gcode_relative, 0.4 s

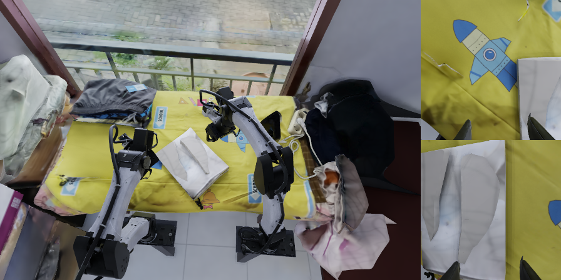R 370 4 151, 7 36 -93, 67 -71 -22, 52. L 229 262 159, 41 24 -88, 69 -71 13, 51. Camera -142 -5 976, 51 2 -86, 7 -100 2

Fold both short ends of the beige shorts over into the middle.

T1 G91 G1 X4.8 Y-1.4 Z14.7 A0.4 B-2.5 C0.1 S52.2
T2 G91 G1 X0.0 Y0.0 Z0.0 A0.0 B0.0 C0.0 S52.3
